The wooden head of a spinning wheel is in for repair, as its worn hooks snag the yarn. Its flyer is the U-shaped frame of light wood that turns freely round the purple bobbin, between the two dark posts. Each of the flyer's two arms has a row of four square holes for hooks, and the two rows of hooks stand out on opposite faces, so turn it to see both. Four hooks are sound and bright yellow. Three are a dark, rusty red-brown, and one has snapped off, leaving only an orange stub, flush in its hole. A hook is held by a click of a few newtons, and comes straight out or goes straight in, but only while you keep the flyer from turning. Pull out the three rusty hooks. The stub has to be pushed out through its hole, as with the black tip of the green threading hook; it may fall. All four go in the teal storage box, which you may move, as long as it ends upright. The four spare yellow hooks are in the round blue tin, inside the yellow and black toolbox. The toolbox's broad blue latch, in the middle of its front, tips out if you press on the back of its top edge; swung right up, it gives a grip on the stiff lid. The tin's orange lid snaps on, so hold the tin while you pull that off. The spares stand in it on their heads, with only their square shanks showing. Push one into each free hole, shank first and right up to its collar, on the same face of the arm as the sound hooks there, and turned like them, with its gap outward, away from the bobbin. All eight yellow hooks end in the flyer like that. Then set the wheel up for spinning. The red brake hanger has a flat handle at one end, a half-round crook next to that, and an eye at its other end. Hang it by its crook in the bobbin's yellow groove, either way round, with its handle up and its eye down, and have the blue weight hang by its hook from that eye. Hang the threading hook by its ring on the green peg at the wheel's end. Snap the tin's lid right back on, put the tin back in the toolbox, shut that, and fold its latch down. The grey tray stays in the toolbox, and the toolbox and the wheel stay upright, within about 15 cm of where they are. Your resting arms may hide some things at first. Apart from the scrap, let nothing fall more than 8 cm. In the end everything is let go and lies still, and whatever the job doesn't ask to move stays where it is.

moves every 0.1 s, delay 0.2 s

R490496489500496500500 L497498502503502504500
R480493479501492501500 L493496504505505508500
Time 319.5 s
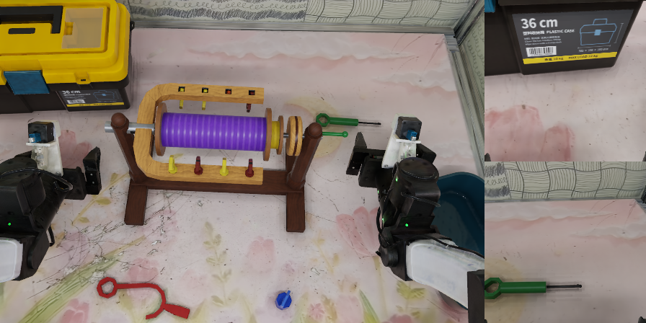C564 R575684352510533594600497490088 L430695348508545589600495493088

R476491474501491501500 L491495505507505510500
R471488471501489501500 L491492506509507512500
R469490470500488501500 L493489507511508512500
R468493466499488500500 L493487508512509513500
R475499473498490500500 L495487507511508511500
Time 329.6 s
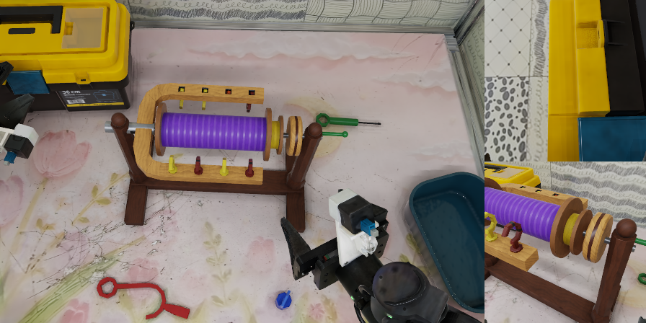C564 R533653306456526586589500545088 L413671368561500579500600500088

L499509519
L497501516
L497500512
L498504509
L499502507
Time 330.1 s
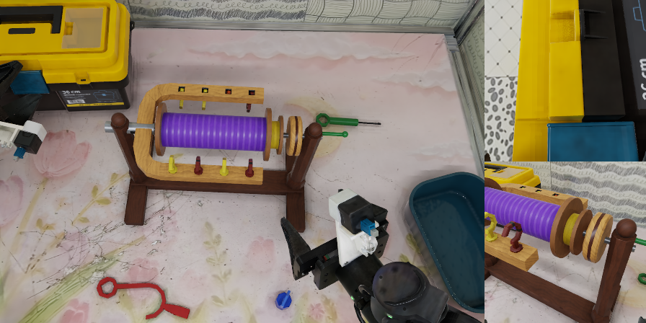C564 R533653306456526586589500545088 L413675373561500579500600501088

L499498506
L499494505
L499490503
L498490502
L498490502
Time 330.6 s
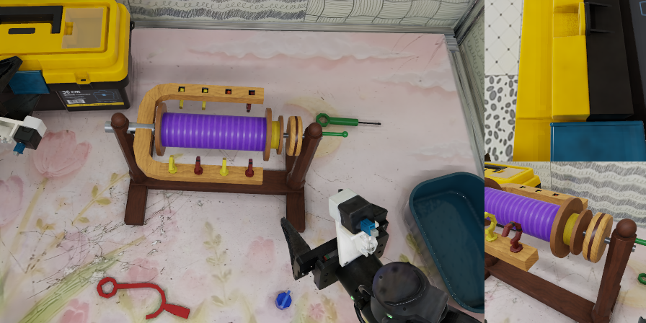C564 R533653306456526586589500545088 L413674374561500579501600499088

L499490502
L499490502
L499490501
L499490501
L499490501
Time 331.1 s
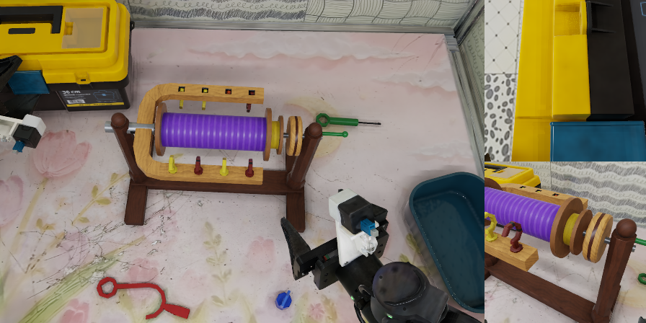C564 R533653306456526586589500545088 L413674375561502579502600497088

L499490501503500501500
L499490501503500502500
L499490501504500502500
L499491501504500502500
L499491501505500502500
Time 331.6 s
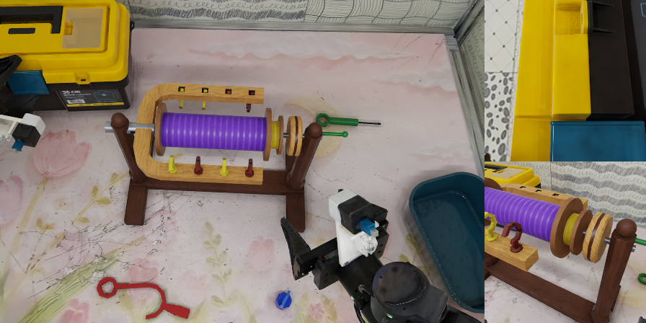C564 R533653306456526586589500545088 L413674375561503579502600495088

L499491501504500502500
L499491501504500502500
L499491501504500502500
L499491501504500502500
L499492501504500502500
L499492501504500502500
L499492502504500502500
L499492501504500501500
L499492501504500501500
L499492501503500501500
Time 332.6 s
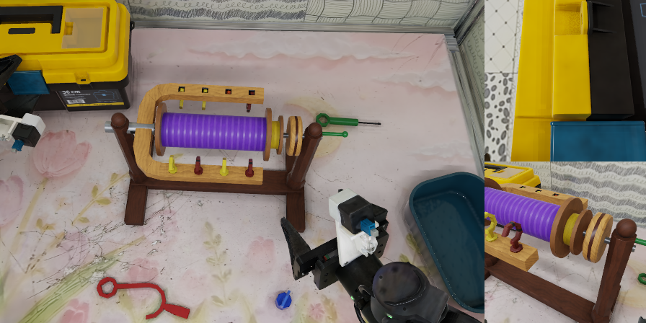C564 R533653306456526586589500545088 L413674375561503579502600495088

L499492501503500501500
L499493501503500501500
L499494501
L500495500
L500495501
L500495501
L499496501
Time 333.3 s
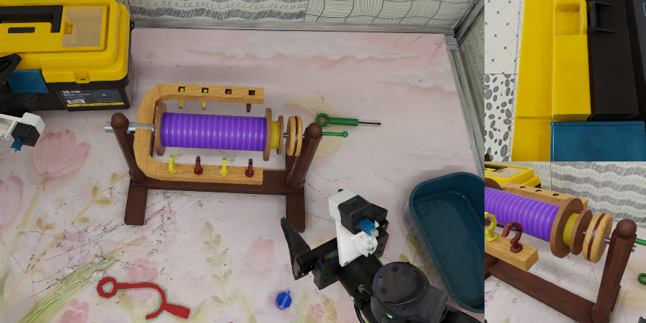C564 R533653306456526586589500545088 L413674375562502579502600496088

L499496501
L499497501
L499498501
L499498501
L499498501
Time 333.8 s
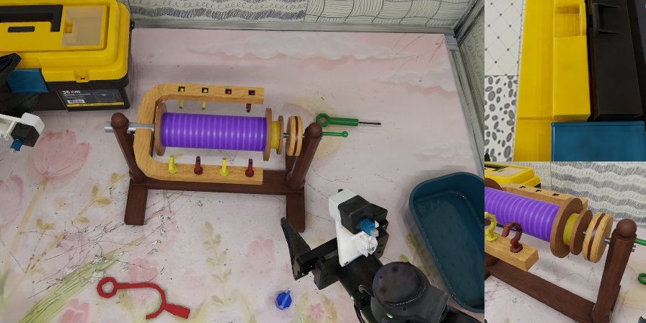C564 R533653306456526586589500545088 L413673375562502578501600497088

L499498501
L499498501
L499498501
L499498501
L499498501
hold
L499498499
L499497496
L499497494
L500499492
L501503488
L501507484
L502510479496500499500
L502513474494500498500
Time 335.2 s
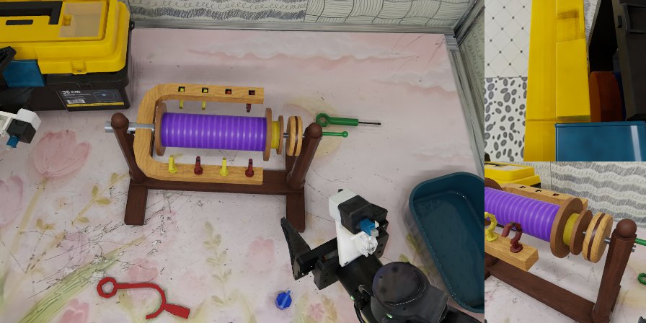C564 R533653306456526586589500545088 L413667374562498578499600502088

L501511474492500497500
L501511476490500497500
L500523483489500497500
L499539491486499496500
L497561499480499493500
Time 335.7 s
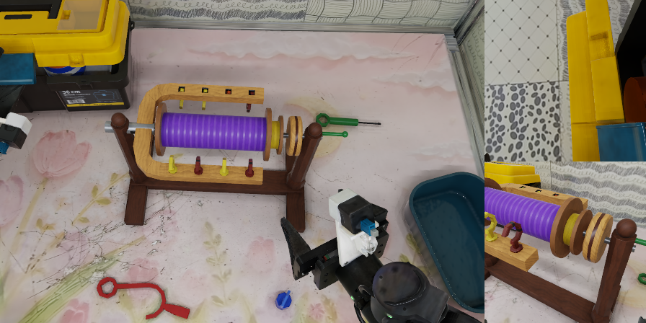C564 R533653306456526586589500545088 L414654366563493578496599513088

L497568502479500492500
L497569505479500492500
L497570507478500492500
L497571510477499491500
L497571510476499490500
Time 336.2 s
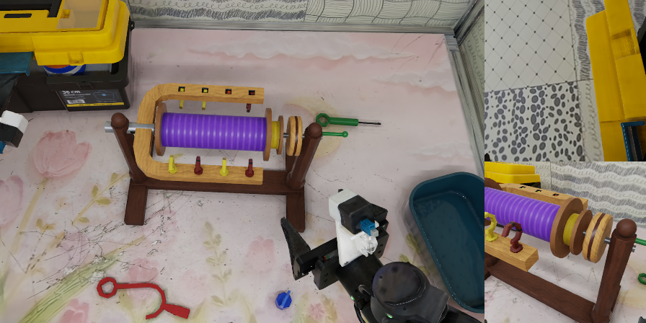C564 R533653306456526586589500545088 L414650366563490577493598519088

L496571509476498490500
L494571509475497490500
L494571509475496490500
L494571509475497491500
L494571509475496491500
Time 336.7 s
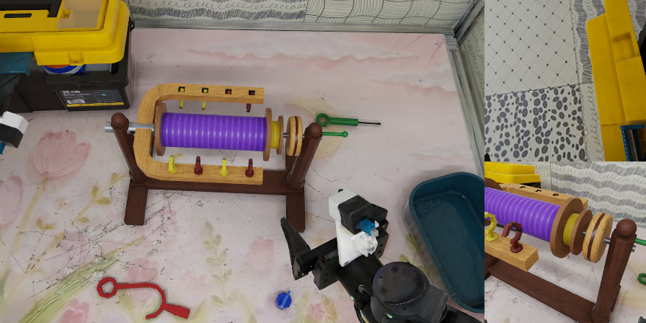C564 R533653306456526586589500545088 L415650366564489576493598520088

L493571509475496491500
L494571509475497491500
L493571509475496490500
L494571509475496490500
L494571509475497491500
L494571509475496491500
L494571509475496491500
L500500500500500500500
L500500500
L500502501
L500509500497500499500
L500514499495500498500
L499517499494500498500
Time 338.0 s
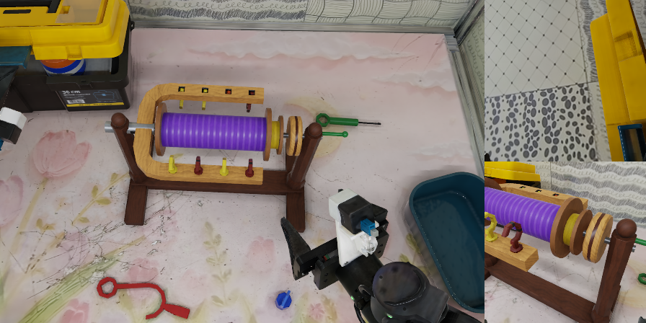C564 R533653306456526586589500545088 L415647366565487575491597524088

L500518500493500498500
L500518500494500498500
L499521505486499495488
L496525510479497493488
L496524513474497491492
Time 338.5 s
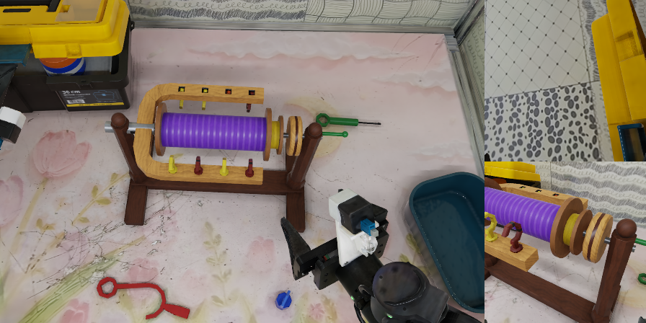C564 R533653306456526586589500545088 L415647366564487575491596525086

L496523516471497489500
L497518518474497490500
L497515520477497491500
L497510521482497493500
L498507523485497495500
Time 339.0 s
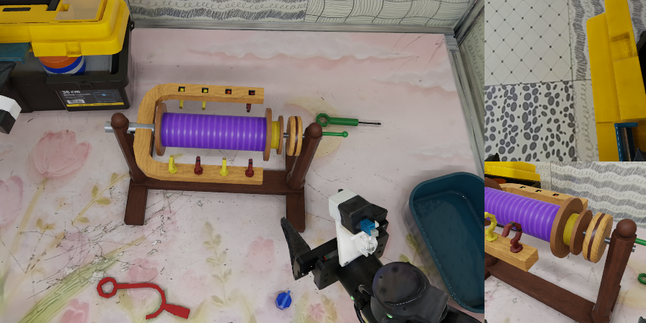C564 R533653306456526586589500545088 L414646368563496577498600507077

L498504526487496496500
L498501529488496496500
L498500533488497496500
L498501535489498496500
L498503538490499497500
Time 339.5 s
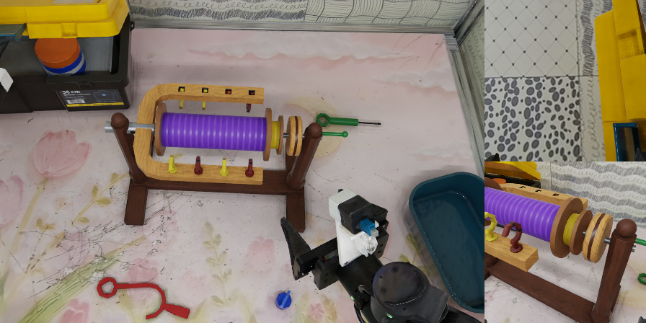C564 R533653306456526586589500545088 L413637375561499579500600502077

L498506539490500497500
L498508541489500496500
L498511542489500496500
L498515542489500496500
L499519540489500496500
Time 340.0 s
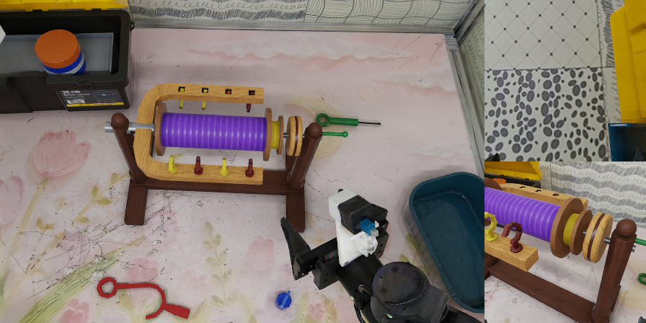C564 R533653306456526586589500545088 L412625386561499579499600502077

L499525533488500496500
L500529529488500496500
L500534528487500496500
L499546531484500495500
L499568529477502493500
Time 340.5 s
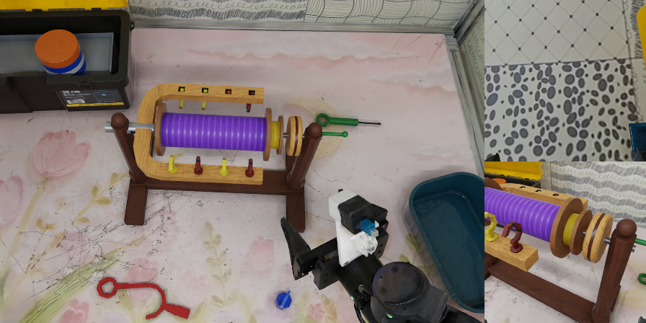C564 R533653306456526586589500545088 L412613395560494580497599510077

L498584528473502492500
L499587525472503491500
L500583522473503492500
L500582522473503492500
L500582522473503492500
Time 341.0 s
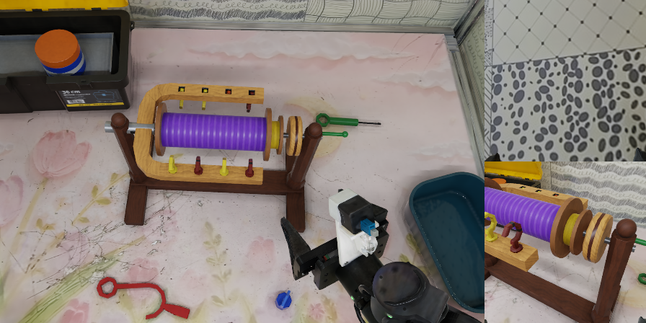C564 R533653306456526586589500545088 L412607397559490580495598516077

L500578520474503492500
L501566515477503493500
L501554513480502493500
L501552516480502493500
L501550518480502494500
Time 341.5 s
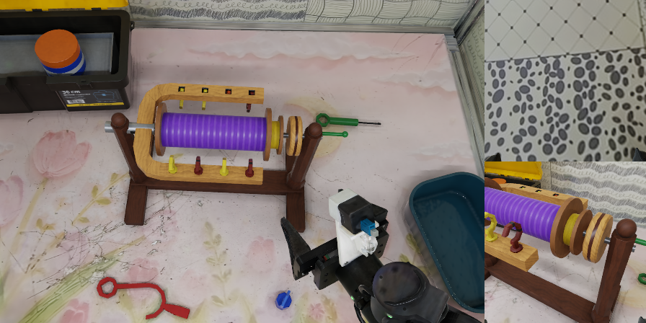C564 R533653306456526586589500545088 L411613400559493580496599512076

L501549520480502493500
L501549520479501493500
L502546516480501494500
L501548514480500494500
L501548513481500494500
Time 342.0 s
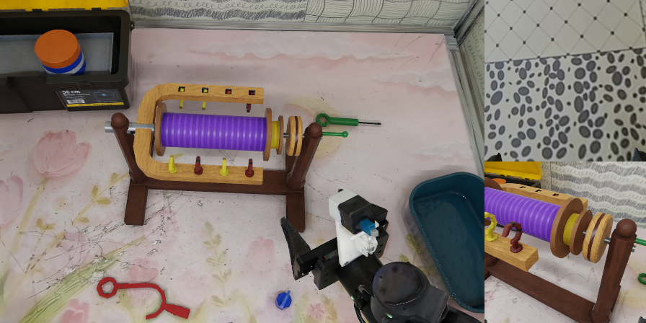C564 R533653306456526586589500545088 L411613402561493579496599512075

L501548513481500494500
L501548513481500494500
L501548513481500494500
L501548512481500494500
L501548512481499494500
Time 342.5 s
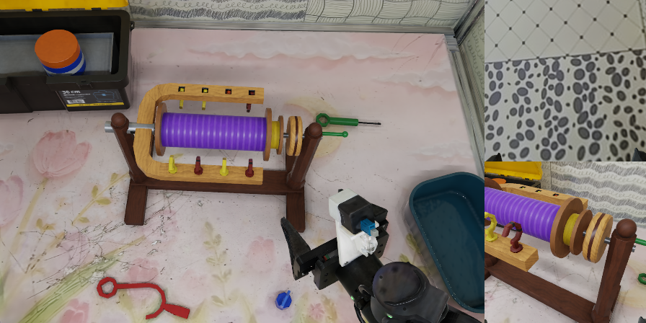C564 R533653306456526586589500545088 L411613403562493578497599511075

L501548512481499494500
L501548512481499494500
L501548512481500494500
L501548512481499494500
L501548512481499494500
L501548512481499494500
L500500500500500500500
hold
L500502501
L500503501
L500503500
L500504500
L490502489497500499513
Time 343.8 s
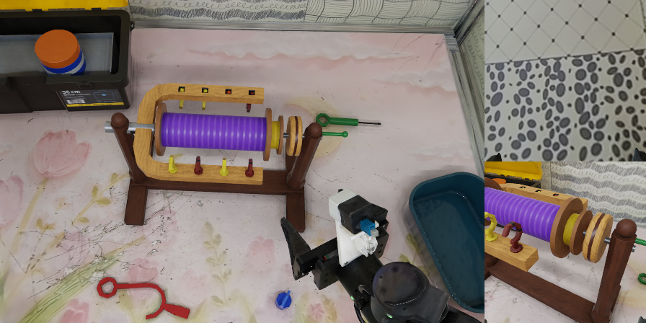C564 R533653306456526586589500545088 L412613403562492578496599513075

L481500477497500499513
L480502477496500499508
L475505472494498496500
L472501465495496494500
L478491460497496494500
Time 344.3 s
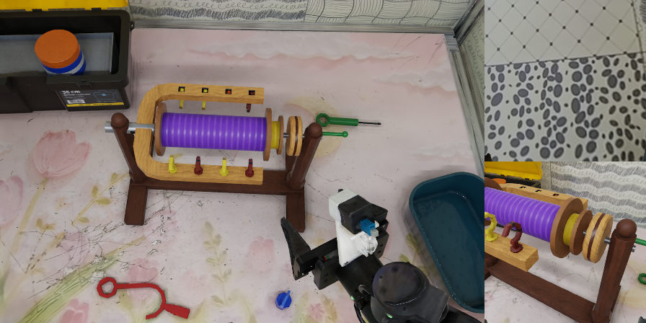C564 R533653306456526586589500545088 L409616399563494578497599510087

L490477462499494492500
L501471467499492490500
L507477472496490486500
L506483478493487484500
L508487482492486482500
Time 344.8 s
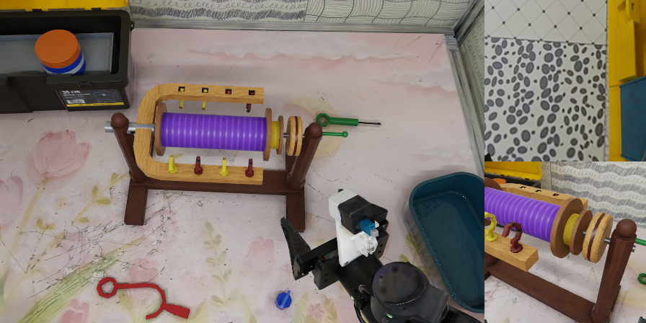C564 R533653306456526586589500545088 L403625389556498583509599496087

L507488484491486482500
L505488483491485482500
L503488483491484481500
L503491483490484481500
L503494484490484480500
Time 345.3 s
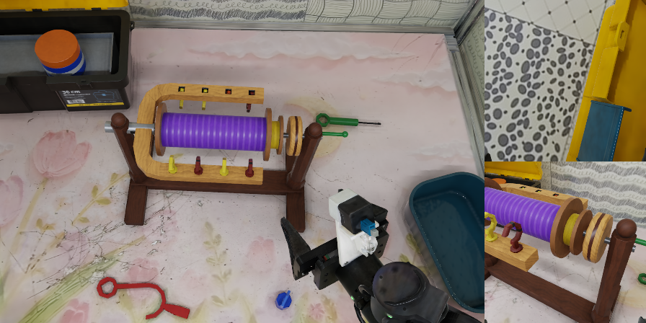C564 R533653306456526586589500545088 L408630384543502590532593483087

L502498486489484480500
L501501487489484480500
L501503489488484480500
L501503489488484480500
L501505491489484480500
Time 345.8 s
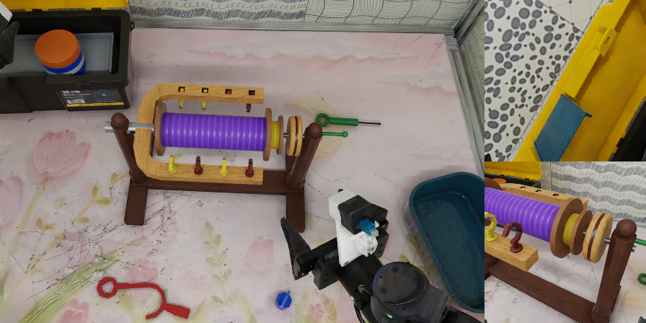C564 R533653306456526586589500545088 L412636380529510595555580475087

L501506491489484479500
L501508493489484479500
L501509494489484479500
L501509495489484480500
L500511497489484480500
